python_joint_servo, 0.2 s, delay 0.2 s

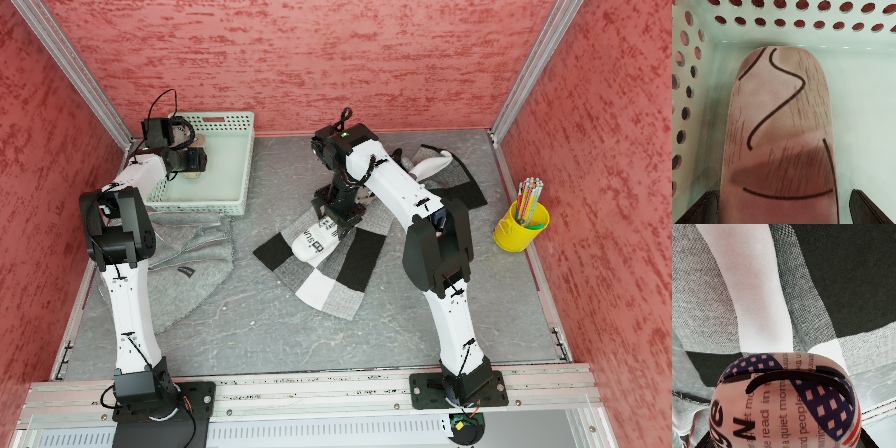R joints 31 128 121 -86 -15 81, 340 -52 133, -17 21 -96, -77 -64 0, 64. L joints 5 146 118 -21 4 4, 639 351 31, 65 -1 -76, -1 -100 1, 77. Camera -83 -43 868, 51 -2 -86, -4 -100 0
right.servo_j([0.537, 2.226, 2.112, -1.498, -0.267, 1.407])
right.gripper.move(0.064)
left.servo_j([0.096, 2.546, 2.056, -0.368, 0.073, 0.077])
left.gripper.move(0.077)

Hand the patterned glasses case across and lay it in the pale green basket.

right.gripper.move(0.058)
left.servo_j([0.089, 2.438, 2.012, -0.444, 0.074, 0.077])
left.gripper.move(0.076)
